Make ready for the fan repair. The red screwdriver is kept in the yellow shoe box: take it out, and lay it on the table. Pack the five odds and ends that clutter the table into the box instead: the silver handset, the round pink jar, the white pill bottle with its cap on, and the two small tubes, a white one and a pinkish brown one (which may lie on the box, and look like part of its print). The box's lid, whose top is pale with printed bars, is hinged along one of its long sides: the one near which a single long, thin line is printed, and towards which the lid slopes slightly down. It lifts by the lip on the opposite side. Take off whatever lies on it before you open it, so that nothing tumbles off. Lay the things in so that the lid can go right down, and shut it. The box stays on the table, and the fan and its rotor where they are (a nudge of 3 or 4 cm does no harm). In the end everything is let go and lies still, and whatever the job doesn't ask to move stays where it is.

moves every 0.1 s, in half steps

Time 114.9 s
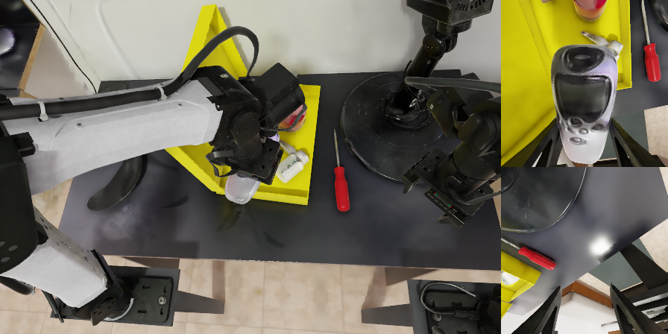C566 R560648295491599491566499425064 L486642314498599517595508470066

L488516593502446502500
L484526589502448502500
L483534587502448500500
L481544568502456502500
L480550556502462502500
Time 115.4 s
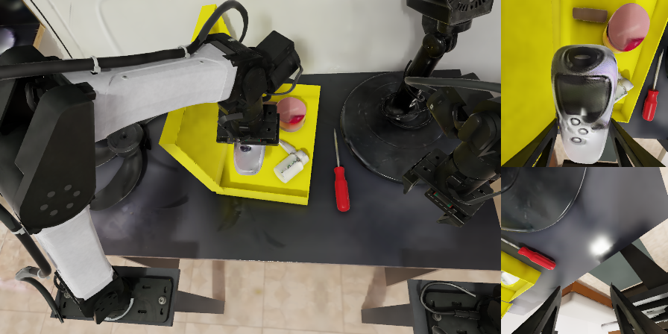C566 R560648295491599491566499425064 L486647330494599515600507500066

L485560545502472502500
L488568541502478502500
L487582529502484504500
L486592521502490504500
L481592508499494506500
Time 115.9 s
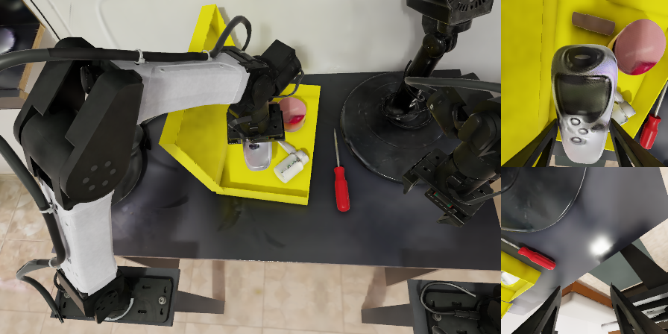C566 R560648295491599491566499425064 L488659337496598518599503510066

L467592492495494510500
L462584484493494511500
L461570486495496510500
L463560488495496510500
L465554488495496510500
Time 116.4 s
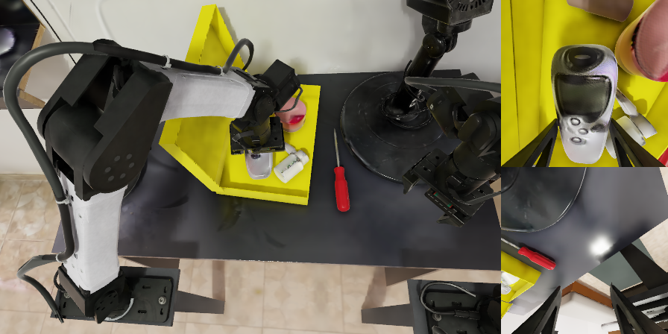C566 R560648295491599491566499425064 L488669336495598517599503510066

L465550488495496510500
L463548486495496510500
L463544488495496510500
L469538493495496510514
L472534499495496510513
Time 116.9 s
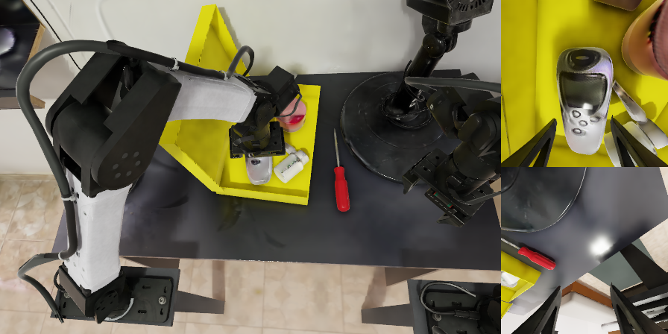C566 R560648295491599491566499425064 L487672336495599516599504510074

L477530506497496508508
L479528506497496508500
L479522508499496506500
L479520506499496506500
L477520506499496508500
L477520506499496508500
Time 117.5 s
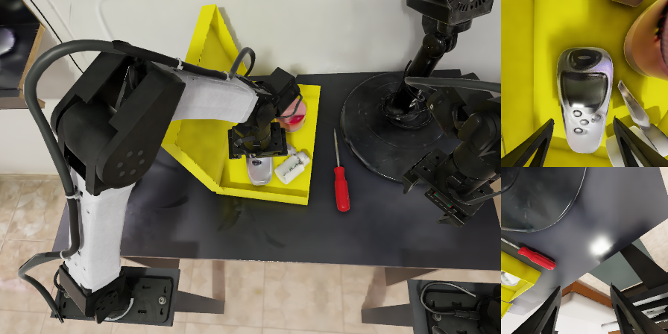C566 R560648295491599491566499425064 L487673336494599516599504510078

L477520506499496508500
L479518504499496506500
L486510502
L492506501
L492506499
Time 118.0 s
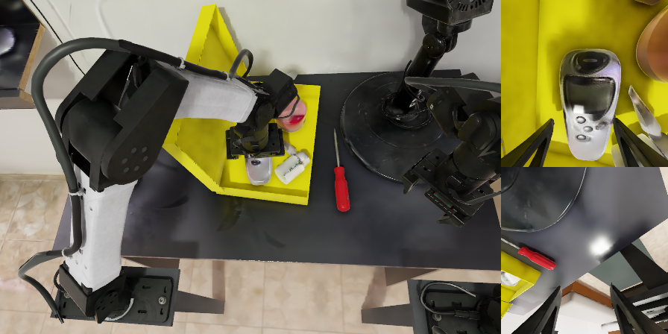C566 R560648295491599491566499425064 L485675337492598516599506512078

L492506499
L494504497
L494504495
L496504496
L496504496
L496504496
L497502494
L497502494
L497502494
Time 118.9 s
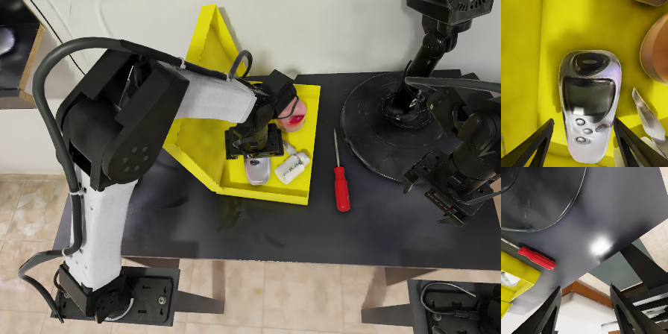C566 R560648295491599491566499425064 L485676337491598516599507512078

hold
hold
hold
hold
L507480507
L513462513
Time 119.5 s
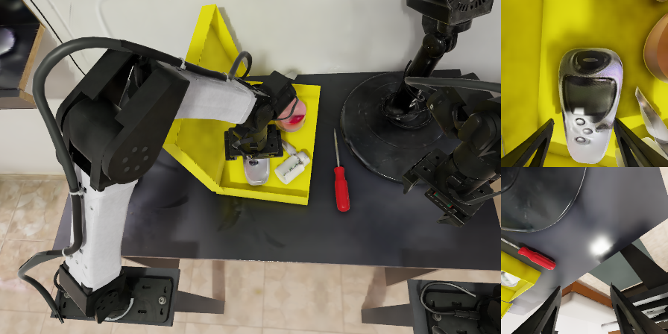C566 R560648295491599491566499425064 L484676336490598514599509512078

L518424516
L528390523505502494500
L527358527511502489496
L533334534518502486500
L534366536518502484493
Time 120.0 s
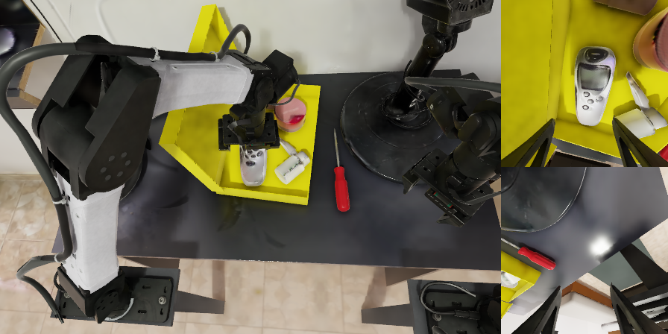C566 R560648295491599491566499425064 L482663334485598509598514512075

L524368535520504484493
L506364523515504490493
L497338526517506488493
L510364535522506484493
L506362535524508484493
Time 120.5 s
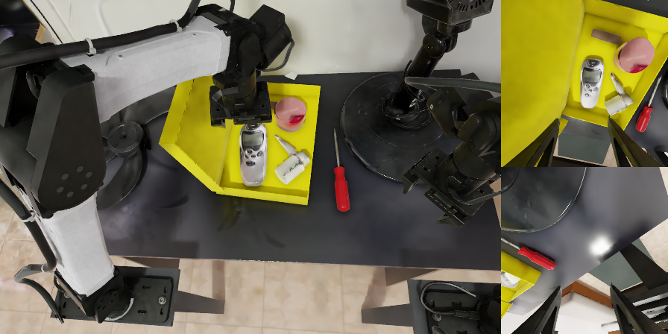C566 R560648295491599491566499425064 L482640337489598515599509513062

L493362527519510490493
L483342530519510490493
L473330541526510487493
L463332540526510485493
L450360535522510486493
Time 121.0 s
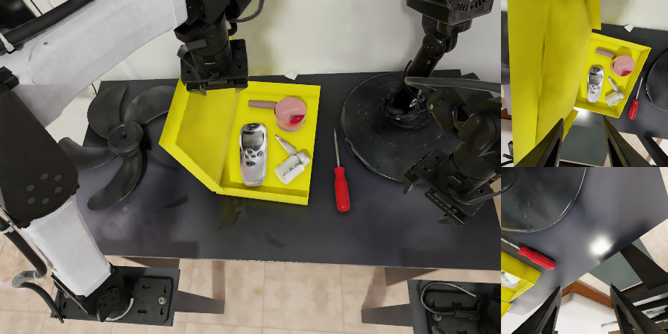C566 R560648295491599491566499425064 L474618342492598520599506513049

L444386530518510486493
L443414524513510487493
L444430520511510487493
L442448520509510489493
L440462520507512489493
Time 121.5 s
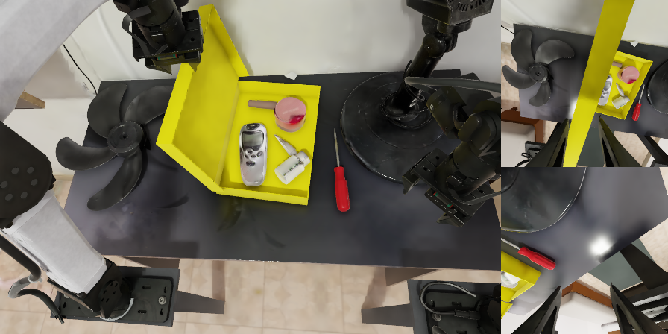C566 R560648295491599491566499425064 L460610347493597522599504515038

L446480516505512488493
L456498513505512490493
L469520509503512490493
L479530508501512490493
L492516503501512490493
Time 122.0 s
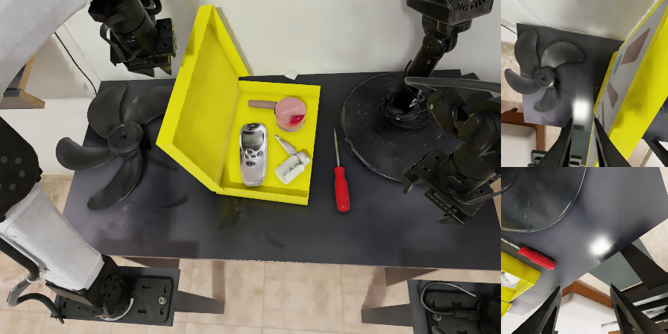C566 R560648295491599491566499425064 L448617351495598520599502515025

L502512502503510490493
L512516503503510490493
L510518501501508490493
L510514503501506490493
L510512505501506492494
